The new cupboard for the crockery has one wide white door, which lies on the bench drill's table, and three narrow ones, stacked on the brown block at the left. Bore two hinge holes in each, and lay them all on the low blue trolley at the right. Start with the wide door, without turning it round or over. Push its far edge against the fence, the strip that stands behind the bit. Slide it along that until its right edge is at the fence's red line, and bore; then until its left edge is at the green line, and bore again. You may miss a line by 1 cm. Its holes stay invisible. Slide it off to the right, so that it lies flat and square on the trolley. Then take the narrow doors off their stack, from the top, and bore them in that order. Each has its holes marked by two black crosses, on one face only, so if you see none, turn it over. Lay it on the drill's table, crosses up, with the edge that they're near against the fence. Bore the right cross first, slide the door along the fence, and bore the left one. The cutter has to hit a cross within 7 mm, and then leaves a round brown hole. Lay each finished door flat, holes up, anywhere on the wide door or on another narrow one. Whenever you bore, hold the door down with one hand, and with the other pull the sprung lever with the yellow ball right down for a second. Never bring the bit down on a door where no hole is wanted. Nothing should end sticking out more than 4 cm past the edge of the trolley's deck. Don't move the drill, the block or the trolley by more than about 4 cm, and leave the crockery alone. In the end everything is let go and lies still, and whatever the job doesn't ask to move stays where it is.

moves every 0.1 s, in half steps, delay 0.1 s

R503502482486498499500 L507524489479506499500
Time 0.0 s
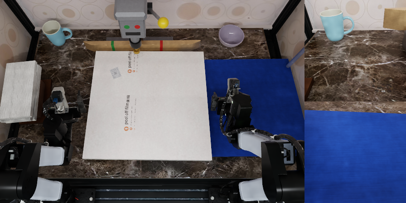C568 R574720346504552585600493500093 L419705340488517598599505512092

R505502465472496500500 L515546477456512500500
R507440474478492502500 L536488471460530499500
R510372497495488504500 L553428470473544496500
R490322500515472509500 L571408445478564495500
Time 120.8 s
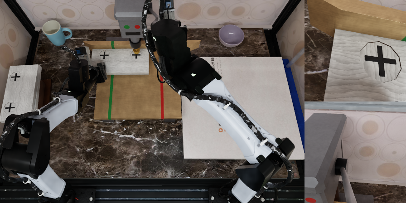C568 R508634365489526596599499511032 L445708372510554584597475504060

L506502501
L506502501
L506502501
L506502501
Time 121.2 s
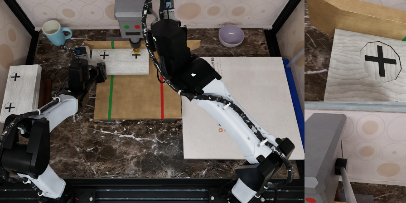C568 R508634365489526596599499511032 L445708372510554583597476505060

L506502501
L504502499
L504502499
L504502499
L485494497502508509500
L465484495503512516500
L461484496503518523500
L461486496504516527500
R499534483507502502490 L462502495503508523500
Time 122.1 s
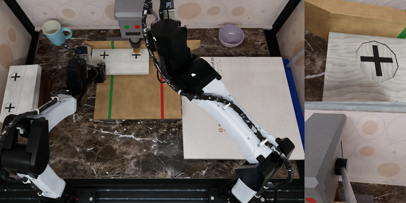C568 R508634365489526596599499511032 L445708372514554583598481495060

R498568466510502502490 L461516493503500516500
R498606460513502503490 L461530493500494510500
R498628463511504504490 L460542492498492507500
R498636478512504506490 L460544492497490505500
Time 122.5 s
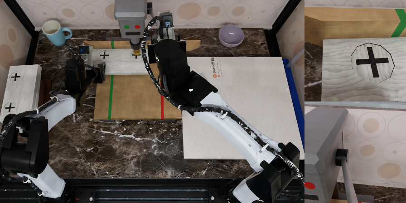C568 R508644360488518598599496513032 L446707373517551584598487488060

R500634490511506507490 L460550486492490506500
R499618496508506509490 L459554482489488506500
R499610498503506510490 L460558479487488506500
R500614500496506511490 L458562477485488507500
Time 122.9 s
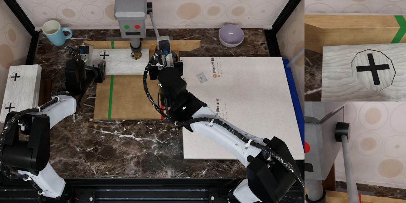C568 R508660359488508599599493513032 L446707375518547586598487487060

R498624501490506510490 L460566476482488507500
R500636503486506511490 L460570473482488507500
R498646501480506511490 L460572473479488506500
R500654500476504512490 L459576472479488506500
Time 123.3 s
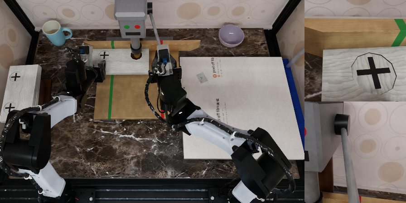C568 R508667360488499599599492512032 L446707376518545588598487487060

R499662498472504510490 L459582469478488508500
R499676498466504509490 L459584469475488507500
R499690498461504506490 L459588466475488507500
R497700500454504504490 L458592464472488507500
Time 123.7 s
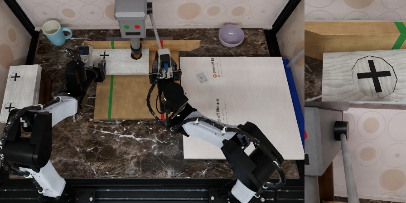C568 R508667360488489599599495511032 L446707376518542589598487487060

R497708500450502502490 L458596464471488508500
R498710501446502497490 L459600462471488508500
R498708501442502495490 L457604460468488508500
R498710501441502494490 L456600458466488509500
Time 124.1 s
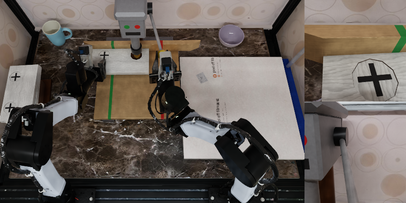C568 R508667360489482598599499511032 L446707377518540590598487486060

R498710501440502492490 L458596457465488508500
R497710500440502492490 L458592457464488509500
R498710501437502492490 L458588457464488509500
R498710501437502492490 L458584457464488509500
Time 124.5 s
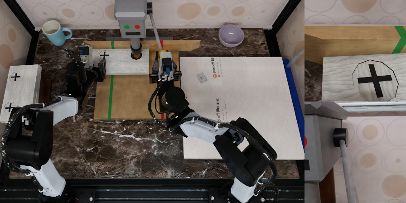C568 R508667360489481598599499511032 L446707377518539590598487486060

R498710501437502492490 L458582457464488509500
R498642491437502492490 L458578457464488509500
R499574480437502492490 L458574457464488509500
R500520477436502490490 L458570457464488509500
R499470473446504490490 L458566457466488509500
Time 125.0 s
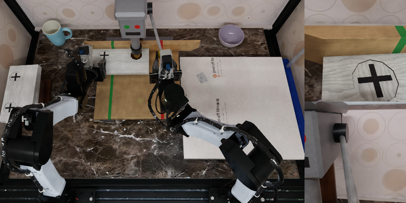C568 R508666360488491599599500512032 L446707377518540590598487486060

R500436477451504491490 L458544457466488509500
R501404482458504490490 L456522456468488508500
R500386497465504492490 L456500456465478492500
R502378512472502491490 L457478460469470474500
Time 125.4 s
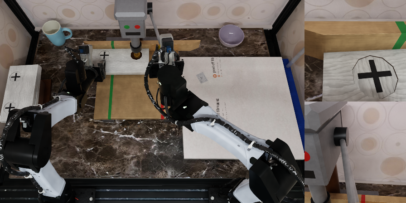C568 R508654358489512599599501511032 L445707376518545587598487487060

R500406523477500493490 L459494474477470475500
R500436526477500493490 L458510490486474483500
R499466518481500495490 L462506497495480491500
R499482511483500495490 L463504499497482497500
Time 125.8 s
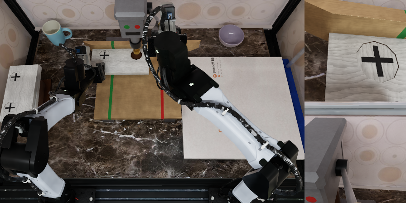C568 R508635364489519598599501511032 L445708373517553583597477495060

R498500501486500496490 L463502499499484498500
R498498501492500496490 L463502499499484498500
L462502500499484498500
L463502499498484501500
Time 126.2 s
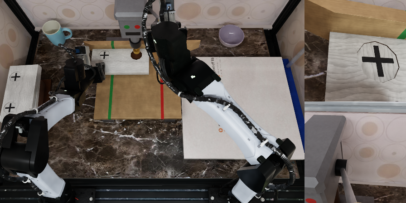C568 R508634364490524596599500511032 L445708373517553583597475496060

L476502509498486501500
L490502519498488501500
L505500519498490501500
L519500513498494501500
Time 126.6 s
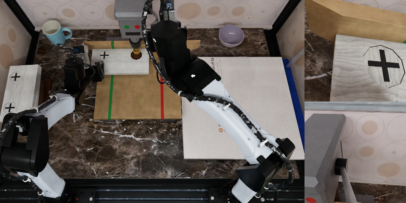C568 R508635364490526596599499511032 L444708374515553583597474500060

L541500503
L560502501
L571502499
L584502499
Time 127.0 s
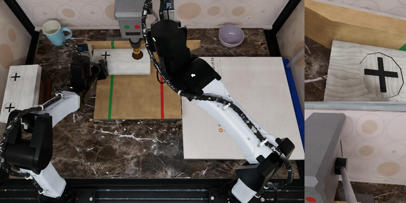C568 R508635364490526596599499511032 L448708376510553584597476503060

L590502497
L586502498
L583502497
L580502497
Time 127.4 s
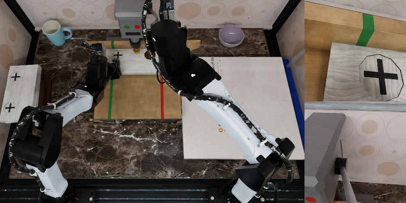C568 R508635364490526596599499511032 L461708376511553584597476502060

L580502497
L581502496
L569502496
L557502495
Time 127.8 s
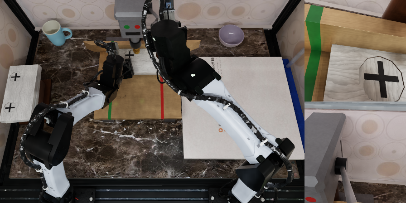C568 R508635364490526596599499511032 L473708377511553584597476502060

L539502494
L527502496
L519502495
L516502495
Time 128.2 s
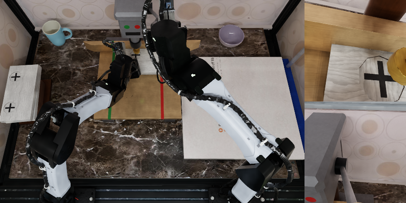C568 R508635364490526596599499511032 L478708377511553584597475503060

L515502493
L515502493
L513502494
L512502496
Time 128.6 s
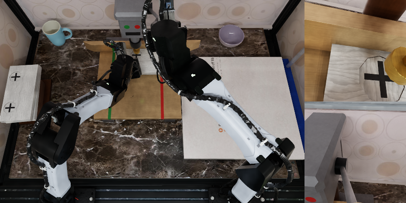C568 R508635364490526596599499511032 L479708377511553584597476503060

L506502498
L503502497
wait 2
L486494480501506507500
L469484461501510514500
L465486464503516523500
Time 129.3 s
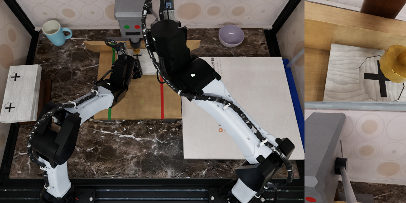C568 R508635364490526596599499511032 L479708376511553584597476502060

L463488473504518530500
R500532484507500502490 L468502492505510525500
R499566467511500501490 L472516494504506517500
R498608460514502501490 L471528496502500512500
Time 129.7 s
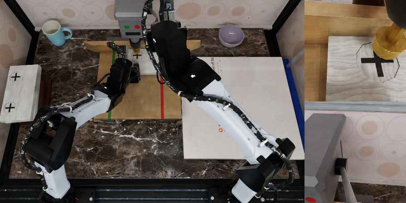C568 R508635364490524597599499511032 L479707372514553583599485493060

R498638460511502501490 L469540494499498508500
R497654471508502504490 L471544493496498508500
R499662483507502505490 L471548493495496509500
R498652494502500506490 L469552494493496511500
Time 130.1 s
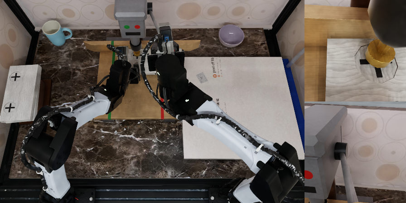C568 R508650359490511599599495511032 L479707373516550585598485491060

R499644498499500508490 L470556491492496512500
R497636503495500509490 L468560490490496510500
R498634504490498510490 L467562488489496512500
R497634503488498510490 L466568486487496513500
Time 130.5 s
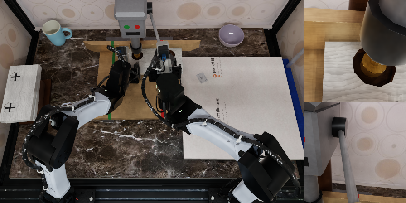C568 R508664359491504600599492509032 L479707373516548586598484490060

R498638501484496513490 L466570486486496514500
R497642497482496512490 L465574485486496514500
R497662500475496510490 L465578485483496514500
R497676500469496510490 L466582484483496514500
